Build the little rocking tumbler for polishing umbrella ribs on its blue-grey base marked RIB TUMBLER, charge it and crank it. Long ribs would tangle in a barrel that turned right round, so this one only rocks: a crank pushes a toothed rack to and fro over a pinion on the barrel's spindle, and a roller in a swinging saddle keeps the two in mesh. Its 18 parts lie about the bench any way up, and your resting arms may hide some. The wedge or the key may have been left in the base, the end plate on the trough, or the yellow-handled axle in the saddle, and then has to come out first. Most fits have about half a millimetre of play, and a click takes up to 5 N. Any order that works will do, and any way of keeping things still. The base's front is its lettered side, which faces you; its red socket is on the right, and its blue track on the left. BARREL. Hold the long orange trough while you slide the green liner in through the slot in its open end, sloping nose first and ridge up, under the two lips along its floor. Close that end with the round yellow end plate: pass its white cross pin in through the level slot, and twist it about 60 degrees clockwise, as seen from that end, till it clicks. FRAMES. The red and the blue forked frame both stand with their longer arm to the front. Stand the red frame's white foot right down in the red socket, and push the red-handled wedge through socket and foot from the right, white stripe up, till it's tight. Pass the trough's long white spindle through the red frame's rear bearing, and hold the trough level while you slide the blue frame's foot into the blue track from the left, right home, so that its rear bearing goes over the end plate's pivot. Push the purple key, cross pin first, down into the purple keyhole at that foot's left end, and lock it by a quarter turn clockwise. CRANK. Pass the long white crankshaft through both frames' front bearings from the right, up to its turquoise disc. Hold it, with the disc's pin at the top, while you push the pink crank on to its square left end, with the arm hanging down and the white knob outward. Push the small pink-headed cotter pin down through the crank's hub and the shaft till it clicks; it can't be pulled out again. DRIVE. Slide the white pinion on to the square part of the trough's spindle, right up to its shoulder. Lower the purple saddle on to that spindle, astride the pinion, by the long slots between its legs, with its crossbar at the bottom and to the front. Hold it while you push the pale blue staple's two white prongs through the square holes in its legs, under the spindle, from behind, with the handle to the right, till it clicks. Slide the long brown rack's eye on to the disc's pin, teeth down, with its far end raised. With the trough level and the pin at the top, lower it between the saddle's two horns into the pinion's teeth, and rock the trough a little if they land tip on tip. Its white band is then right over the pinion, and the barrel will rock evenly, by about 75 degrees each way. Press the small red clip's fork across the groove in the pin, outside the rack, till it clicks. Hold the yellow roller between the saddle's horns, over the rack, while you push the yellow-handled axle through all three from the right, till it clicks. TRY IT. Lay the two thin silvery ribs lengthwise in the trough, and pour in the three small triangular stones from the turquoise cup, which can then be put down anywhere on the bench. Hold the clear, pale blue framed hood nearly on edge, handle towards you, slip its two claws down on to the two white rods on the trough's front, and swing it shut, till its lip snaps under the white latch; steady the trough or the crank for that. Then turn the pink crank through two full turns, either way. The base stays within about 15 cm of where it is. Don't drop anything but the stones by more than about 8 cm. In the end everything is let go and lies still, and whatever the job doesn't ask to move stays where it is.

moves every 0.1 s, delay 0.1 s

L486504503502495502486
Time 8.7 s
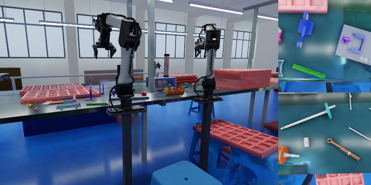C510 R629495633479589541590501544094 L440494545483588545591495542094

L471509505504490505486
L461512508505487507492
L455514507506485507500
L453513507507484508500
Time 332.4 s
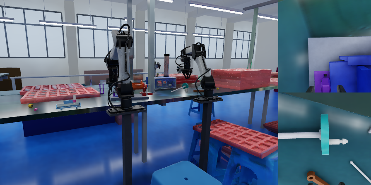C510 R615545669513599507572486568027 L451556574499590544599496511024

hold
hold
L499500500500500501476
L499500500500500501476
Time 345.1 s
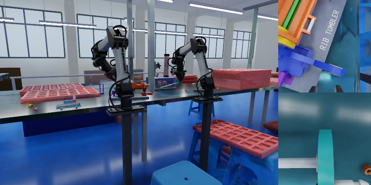C510 R592549645511599507581487558010 L462534557558579518548485413019

R486479468511511499490 L512481489504485494500
R489478478511509500490 L507482494506488497500
R488478479511510501490 L507482496506488496500
R491482475511511501490 L509483494505487495500
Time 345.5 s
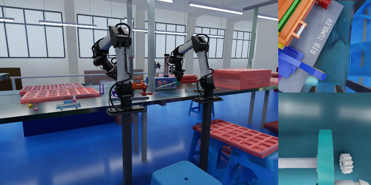C510 R587547635511599509583485554010 L466531552560576525556481420019

R490484466511512501490 L512483490504485494500
R492483476511509501490 L508484494505488496500
R491482478512510502490 L508484495505489496500
R493484476512512502490 L508486495505489495500
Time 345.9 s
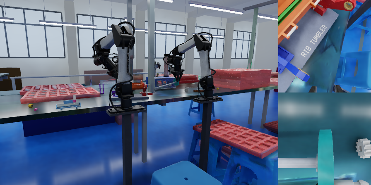C510 R583546625511599511586485549010 L470528548562572531564477427019

R494486467512513502490 L511487491504488494500
R495486475511510502490 L508487495505490497500
R497486476511511503490 L506487497505492497500
R499488474511512503490 L506489497504492497500
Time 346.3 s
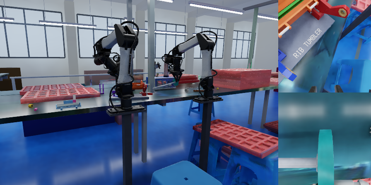C510 R579545614511598514589484544010 L473527544563569537569473432019

R499490465511512502490 L506490495504492497500
R498489474510510503490 L505491497504494498500
R501489475511511504490 L504490499505494499500
R504491473511513504490 L504491499504495498500
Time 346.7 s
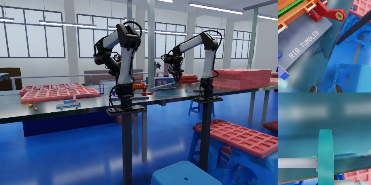C510 R577545603509598517591485538010 L475526542563567540571471436019

R504492464512513505490 L504492497504495498500
R503492460512512507490 L501492499505496500500
R507493461512514508490 L500493500504497501500
R511494467511515507490 L500493502504498502500
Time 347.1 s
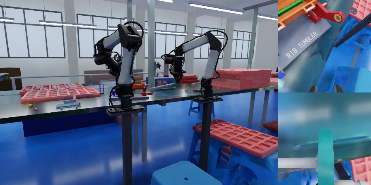C510 R575546588505597523593488534010 L476526541563566542573470438019

R513496468511516508490 L499493502504499502500
R517498467511516509490 L499493502504499502500
R518498474510515507490 L499494502504499502500
R516498479509515508490 L499494502504499502500
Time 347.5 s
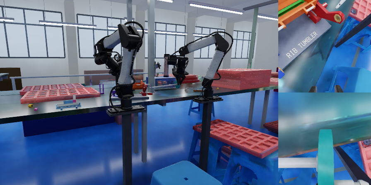C510 R576547575498596527596495528010 L476525541562566543573471438019

R513498484508514508490 L499496503503499501500
R513499487508512508490 L498498503
R507497491508509507490 L498499503
R503495497507508505490 L498500502
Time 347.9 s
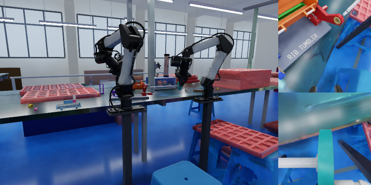C510 R576549567493596528598501522010 L476524541562565544574472438019

R500495500507507504490 L498500502
R499495502507505503490 L498500502
R499495504507504502490 L498500502
R497494506507503502490
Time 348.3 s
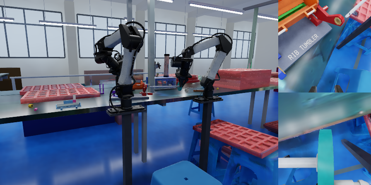C510 R575549564493595529598501520010 L476524541561565545574473438019

R494493507507503502490
R491492507506502502490
R488490507506501503490
R488487507506501505490
